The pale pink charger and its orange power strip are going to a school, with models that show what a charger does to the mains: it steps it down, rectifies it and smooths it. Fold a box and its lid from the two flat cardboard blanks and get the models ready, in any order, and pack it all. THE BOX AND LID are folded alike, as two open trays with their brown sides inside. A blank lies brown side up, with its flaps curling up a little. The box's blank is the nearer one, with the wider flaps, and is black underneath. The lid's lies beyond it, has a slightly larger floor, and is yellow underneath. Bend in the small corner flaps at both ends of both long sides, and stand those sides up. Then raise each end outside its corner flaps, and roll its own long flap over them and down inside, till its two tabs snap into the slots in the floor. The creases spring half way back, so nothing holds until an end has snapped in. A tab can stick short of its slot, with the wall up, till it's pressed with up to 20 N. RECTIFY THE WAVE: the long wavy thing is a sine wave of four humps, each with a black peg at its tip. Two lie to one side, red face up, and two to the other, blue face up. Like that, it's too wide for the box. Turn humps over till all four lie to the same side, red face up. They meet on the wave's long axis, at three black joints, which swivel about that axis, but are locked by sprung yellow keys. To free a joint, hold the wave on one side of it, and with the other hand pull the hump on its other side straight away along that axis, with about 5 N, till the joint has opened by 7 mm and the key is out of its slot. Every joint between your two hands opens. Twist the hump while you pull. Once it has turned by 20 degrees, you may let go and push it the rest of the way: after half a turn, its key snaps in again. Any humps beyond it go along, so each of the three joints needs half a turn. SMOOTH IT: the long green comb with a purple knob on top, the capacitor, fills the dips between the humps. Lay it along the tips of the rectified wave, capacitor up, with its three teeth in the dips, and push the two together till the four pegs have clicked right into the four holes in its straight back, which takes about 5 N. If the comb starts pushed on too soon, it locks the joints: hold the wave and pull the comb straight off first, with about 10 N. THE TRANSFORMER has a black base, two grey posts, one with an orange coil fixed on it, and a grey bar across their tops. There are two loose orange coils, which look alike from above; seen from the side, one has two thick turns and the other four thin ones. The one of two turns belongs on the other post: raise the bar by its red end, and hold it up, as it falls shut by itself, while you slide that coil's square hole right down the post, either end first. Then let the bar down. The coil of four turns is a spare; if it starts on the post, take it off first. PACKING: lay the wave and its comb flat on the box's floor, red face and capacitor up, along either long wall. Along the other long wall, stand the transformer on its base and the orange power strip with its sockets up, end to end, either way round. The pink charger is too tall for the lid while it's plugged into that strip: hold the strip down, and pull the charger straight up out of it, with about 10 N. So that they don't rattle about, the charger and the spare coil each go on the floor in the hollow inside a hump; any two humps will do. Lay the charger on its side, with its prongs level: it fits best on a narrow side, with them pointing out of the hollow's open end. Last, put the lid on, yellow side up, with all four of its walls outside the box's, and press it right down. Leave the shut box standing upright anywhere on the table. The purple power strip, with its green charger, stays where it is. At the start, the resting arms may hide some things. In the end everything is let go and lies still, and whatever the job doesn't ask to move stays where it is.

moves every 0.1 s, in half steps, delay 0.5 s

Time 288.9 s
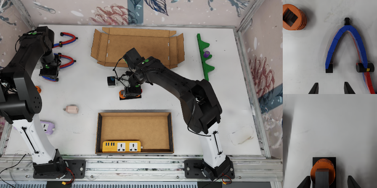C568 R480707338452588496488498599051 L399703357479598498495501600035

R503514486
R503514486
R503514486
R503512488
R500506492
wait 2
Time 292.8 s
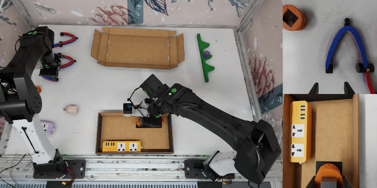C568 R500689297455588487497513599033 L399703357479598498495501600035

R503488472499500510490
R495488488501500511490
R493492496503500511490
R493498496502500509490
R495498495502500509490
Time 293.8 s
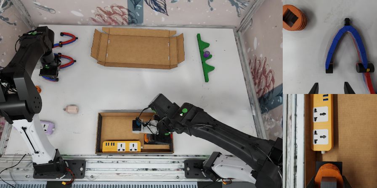C568 R508694283456588483499518598033 L399703357479598498495501600035

R493486502504500507490
R493486502502500507490
R495486503502500507490
R493484502504500507490
R493484502504500507490
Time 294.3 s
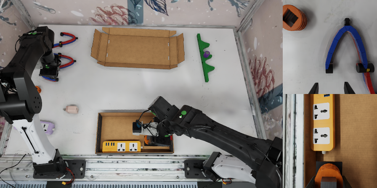C568 R508696282456588483499519598033 L399703357479598498495501600035

R495484505504500507490
R495484503504500507490
R495484505504498507490
R495484503504498507490
R495484505504498507490
R495484505504500507490
R495484505504500507490
R495484505504500507490
R495484503504498507490
R495484503502498507490
R495484503502498507490
R495484505502500507490
R495484503502500507490
R495484503502498507490
R493484502504498507490
R495484503502498507490
R495484503502498507490
R495484503502498507490
R493484502502498507490
R493484502502498507490
R493484502502498507490
R493484502502498507490
R493484502502498507490
R494484500502498507490
R494484500502498507490
R494486500
R496490501
R496492501
R496492501
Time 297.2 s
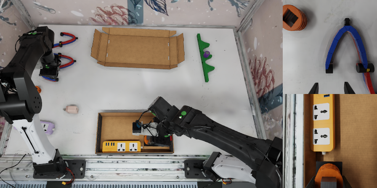C568 R508696282456588483499518598033 L399703357479598498495501600035

R498500501503500505490
R502508500504500507490
R501528496502500507490
R502544492500500502490
R497538497
R494534499
R494534499
R499536496
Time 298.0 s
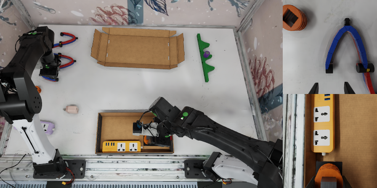C568 R508696282453587484498517599033 L399703357479598498495501600035

R500534494
R498528493
R498524493
R498522493
R500522492
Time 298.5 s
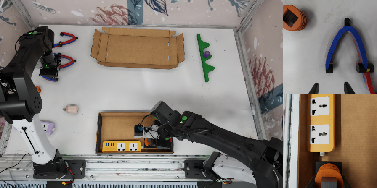C568 R508702281453587485498516599033 L399703357479598498495501600035

R499522489
R501520490
R500516492
R501514496
R500512498
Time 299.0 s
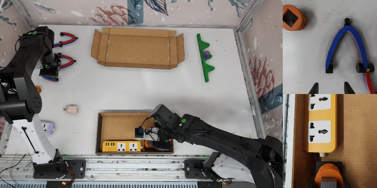C568 R508706280452587485498516599033 L399703357479598498495501600035

R502512499
R503512497
R503512497
R503512497
R505512497
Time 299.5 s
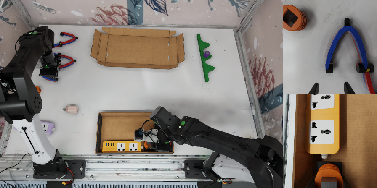C568 R508707279452586485497516599033 L399703357479598498495501600035

R503512497
R505510497
R502508499
R502508499
R502508499
R502508499
R502508499
R502508499
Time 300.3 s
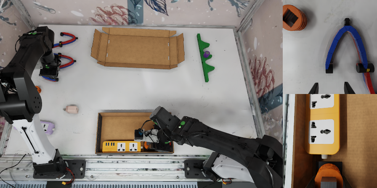C568 R508708279452586485498516599033 L399703357479598498495501600035

R502508499
R502506499
R502504500
R502504500
R502504499
R502504499
R502504499
R502504499
R502504499
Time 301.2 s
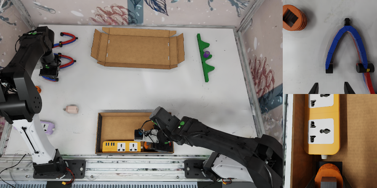C568 R508708278452587485499517599033 L399703357479598498495501600035

R502504499
R502504499
hold
R502504499499500498514
R502502499499498498510
R502502499499498498509
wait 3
R508480500
R515462500498498500500
R520446501498496500500
R520434503
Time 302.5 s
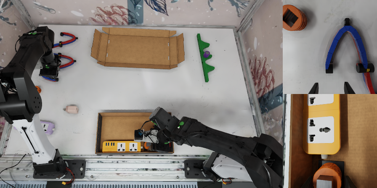C568 R508709278453587484499517598043 L399703357479598498495501600035

R524424510498494501500
R530418514496494499500
R526430511494494499500
R530436520494492499500
R538440528492492498500
R532450529494492500500
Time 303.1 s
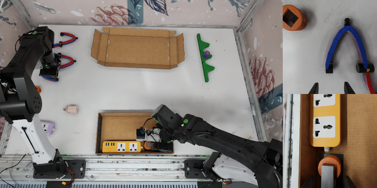C568 R511703279454587484498517598043 L399703357479598498495501600035

R534462536494492500500
R540472539494490500500
R540476545493492502500
R536474553497492505500
R534474554499492506500
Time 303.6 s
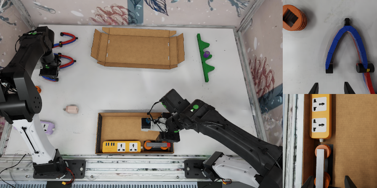C568 R515690287454587484498517598043 L399703357479598498495501600035

R532474560499494506500
R519478546514490512500
R507484529526484519500
R497488520537480524500 L500520502
R494488525544480528500 L498540501
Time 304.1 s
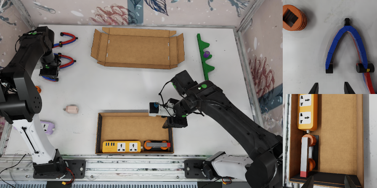C568 R522686298454587482498518598043 L399703357479598498495501600035

R492484533550480529500 L498550501
R490484539552480530500 L496552501
R488482540554478530500 L497542505
R487480542554478530500 L496536507
R488478540554478530500 L496524507
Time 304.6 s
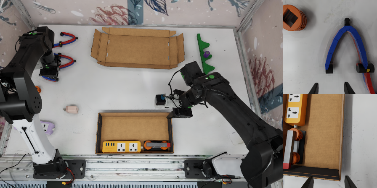C568 R525685307450586490491507599043 L399704357479598498495501600035

R488476540556478531500 L496514507
R488474540556478531500 L496506507
R486472540558478531500 L497504505
R485470542558478531500 L499504504
R486468540560478532500 L500504502
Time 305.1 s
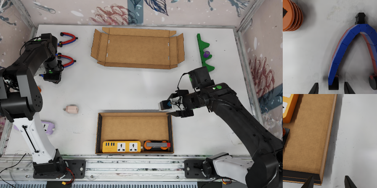C568 R525686312438578506481477596043 L399712355479598497495502600035

R487466542560478532500 L498504501
R487466542562478532500 L498504501
R488468538560476530500 L500504502
R491472535559476528500 L500504502
R494470531559478528504 L498504501
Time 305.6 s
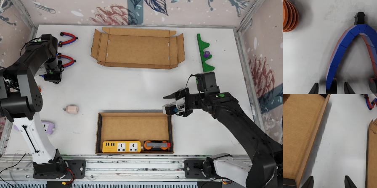C568 R524686318425563519477448582043 L398713356479598498495501600035

R494470530559478528500 L498504501
R495470528559478528500
R497468528561478526500
R499466527561480526500 L500504502
R500466525560480524500
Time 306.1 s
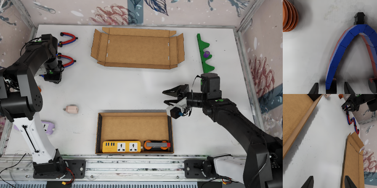C568 R523685324414543526479422559044 L398713356479598498495501600035

R500468523558480523500
R503470521554482522500
R503474513541488517500
R504476509532490512500
R502478507526492511500
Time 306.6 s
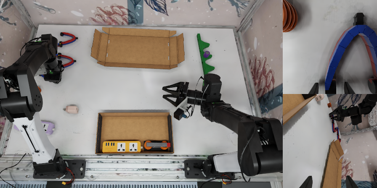C568 R522685329406522526487406532046 L398714356479598498495501600035

R503490511520492511500
R504498516518494511500
R506490516516496508500
R507480512515498506500
R508476510512500503500
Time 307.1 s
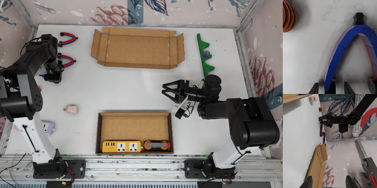C568 R522684332402507520495400508046 L398714356479598499495500600035

R506482508506502501500
R506488510
R506490510
R508490510
R506490510
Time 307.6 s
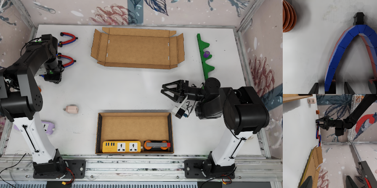C568 R521685333401501516499400501046 L398714356479598498495501600035

R506490510
R508490510
R508490510
R506490510
R506490510
R508490510
R508490510 L500500500500502500465
R506490510 L500500500500502500465
R506490510 L500500500500500500486
R508490510 L500500498498500500488
R506490510 L500500498498502500488
R508490510 L500498498498500500488
R508490510 L500460492
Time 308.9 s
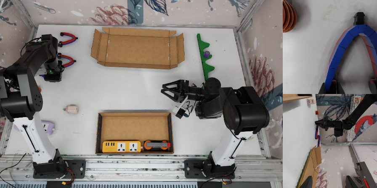C568 R521685333401500516500400500046 L398714356479598498495501600013

R506488510 L502422484494500499490
R506490510 L503390482494502499490
R506490510 L502366486
R508490510 L501356494
R508490510 L500346500508502500490
R506490510 L506356501512508501490
R506490510 L512370503512516501490
R506490510 L521404499512528501490
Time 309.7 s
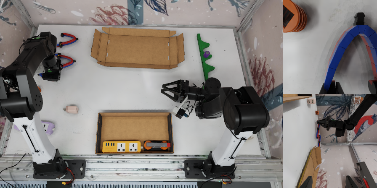C568 R521685333401500516500400500046 L398709355479598493496506600013

R508490510 L531426502513538499490
R508490510 L539442502513548499490
R506490510 L547452504513554499490
R504490509 L547456508515556498490
R504490509 L546458512517556498490
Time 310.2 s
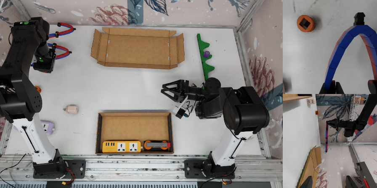C568 R521685333401500516500400500046 L398691356479598495500505600013

R504490509 L546456514519556497490
R504490509 L547454516521556497490
R504490509 L547454516521556497490
R504490507 L549454519521556497490
R505492505 L549456517519558497490
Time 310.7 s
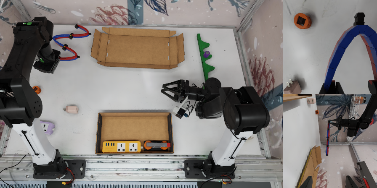C568 R522685333401500516500400501046 L404688353480598498528508596013

R503492505 L549456517520558495490
R503492503 L550456515520558495490
R503492503 L552456515520556495490
R501492502 L554454516520556495490
R501492502 L554456516520558493490
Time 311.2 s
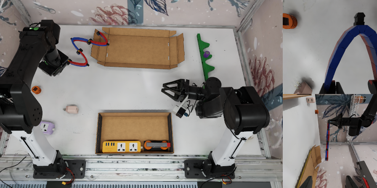C568 R522684333401500516500400501046 L411688352482598505558507581013

R501492502 L554456514518558492490
R501492502 L553456511518558492490
R501492502 L555456512518558492490
R501494502 L557456511518558492490
R501496502 L557456511519558490490
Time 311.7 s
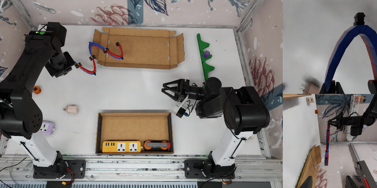C568 R522684333401500516500400501046 L419687351486599510582506557013

L560456509519558490490
L558456509519558490490
L560456509519558490490
L560458509517552490490
L558460509517546490490
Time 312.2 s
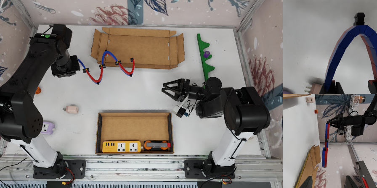C568 R522684333401500516500400500046 L425687350491599513596505527013

L547460508518534488490
L541466509517522490490
L537468508515514489490
L539468508515510489490
L535470507515508489490
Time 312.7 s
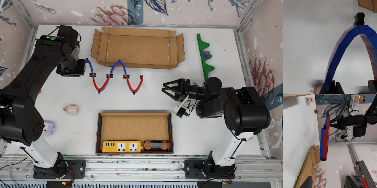C568 R522684334401500516500400500046 L433687349497599514600504495013

L533474507513504491490
L530476504512504493490
L530474506512502493490
L525474506512500493490
L520470509515500491490
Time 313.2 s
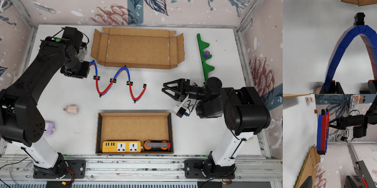C568 R522684334401500516500400500046 L437688349499599515599503483013

L518470511515498491490
L518468511515498491490
L517464513515498491490
L517464513515498491490
L517464513515500491490
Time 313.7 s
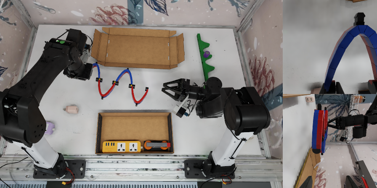C568 R522684334401500517500400500046 L439690348499599514598503481013

L517464513515500491490
L517464513515500491490
L517464513515500491490
L517464513515500491490
L517464513515500491490
L518466511513500491490
L515470508510500492490
L511482507505498495490
L509490506
L509492506
L507492506
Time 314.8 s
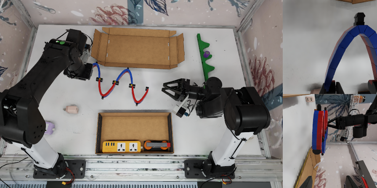C568 R522684334401500517500400500046 L440689348500599516598503481013

L506490508
L506492508
L506492508
L504492507
L504492507
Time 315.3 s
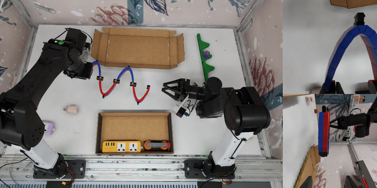C568 R522684334401500517500400500046 L441687348501598518598502482013

L504492507
L504492507
L506492508
R482504506502502500500 L504492507
R464506513502504500500 L505492505
R449510514 L505496503
R442518510 L505496503
R461524507494504500500 L503496503
R467524506494504500500 L503496503
R468522504494502499500 L503496503
R465522501 L505496503
R471522499494500499500 L505496503
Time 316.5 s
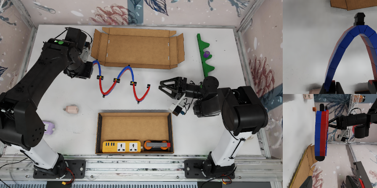C568 R517682335402499518500400496046 L441686348501598519598502482013

R477526500492500498500 L503496503
R480528499492500498500 L503498503
R476528498492498498500 L503498503
R476526496492498498500 L503498503
R476526496492498498500 L503498503
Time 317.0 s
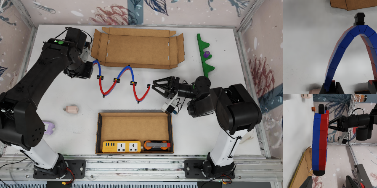C568 R511682336402498518501400495046 L441686349502598519598502482013

R479526495492498498500
R485526496492498498500
R488526497492498498500
R492524498492498498500
R493522496492498498500
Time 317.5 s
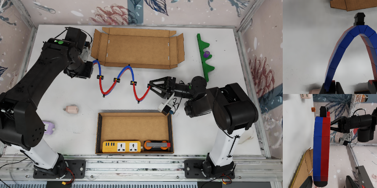C568 R508683336402498518501400496046 L441686349502598519598502482013

R493524496492498498500
R493524496492498498500
R493524496492498498500
R493524496492498498500
R493524496492498498500
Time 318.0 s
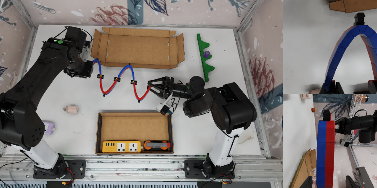C568 R506683336402498518501400496046 L441685349502598520598501482013

R493520494494498499500
R495510497
hold
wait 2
R500500500500500500460
R500500500500500500460
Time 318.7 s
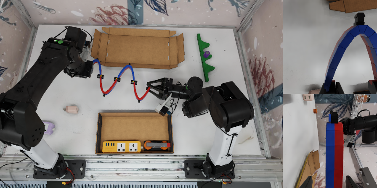C568 R505686336401499517500400499046 L441685349502598520598501482013

R500502498500500500472
R500502498498500500483
R500502498498500500483
R500504498498500500483
R510500494 L494500499500502498490
R519498488500498500490 L485500500501504496490
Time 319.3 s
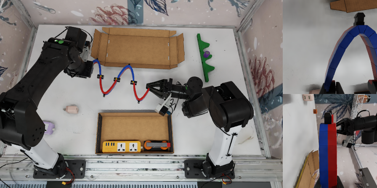C568 R505686336401499517500400498017 L441686349501598520598502482013

R528498487 L477500500
R533500484 L473500501
R539500485 L464500503500502498490
R541500486 L462500505
R532500488 L468500502
R524500488 L475500500
R519500488 L479500501
R519500488 L477500500
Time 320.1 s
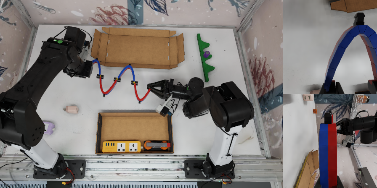C568 R507686335401499517501400497017 L440686349502598520598502482013

R519502488 L477500500
R518502488 L477500500
R518500488468498502490 L477500500
R518502488442498508490 L477500500
R517502490421498511490 L479500501
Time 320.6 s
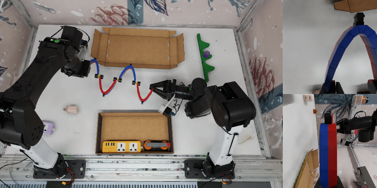C568 R509686335401498517501400497017 L439686350503598519598501481013

R519504490410498514490 L479500501
R519504490403498514490 L477498500
R517504490400498513490 L479498501
R509506498410500512490 L486498498500498506490
R499508504423502511490 L492498498502496507490
R499510504443502506490 L492498498502496507490
R495514505451502506490 L499498496502496507490
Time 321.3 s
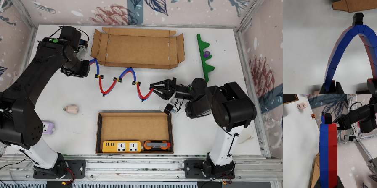C568 R509685335401498517507404528018 L439686350505598519598498481013

R495516505456502503490 L505498495502496507490
R497518503462502503490 L505498495502498507490
R497518503460502502490 L507498496502498507490
R495518503458502504490 L507498496502498507490
R494520500456500503490 L512498495502498507490
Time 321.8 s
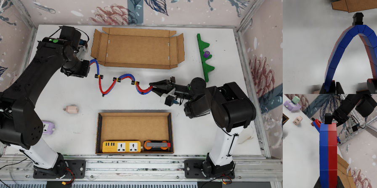C568 R508684335402498517513425565017 L439686350506598519598498481013

R496520501425500510490 L510498494502498507490
R500520502393500516490 L505498495500498506490
R502520500367500520490 L507498496
R502520500352500522490 L507498496
R502520500346500522490 L509498496
